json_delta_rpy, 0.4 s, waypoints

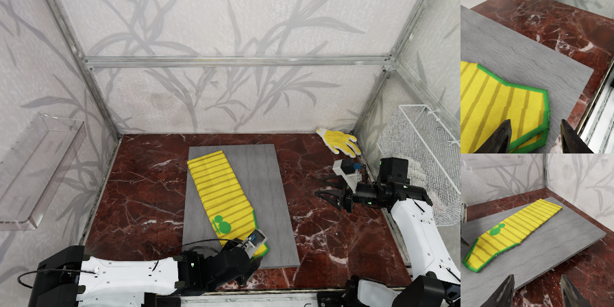R 264 -215 264, 43 83 -35, 88 -47 -2, 49. L 121 -10 149, 51 -63 -58, -79 -61 -3, 50. Camera -145 65 897, 65 -2 -76, -2 -100 0

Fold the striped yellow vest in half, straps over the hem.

{"right": {"position": {"x": -0.1, "y": 0.1, "z": 0.0}}, "left": {"position": {"x": 0.1, "y": -3.9, "z": 1.9}, "rotation": {"roll": -0.6, "pitch": 0.2, "yaw": 0.2}}}
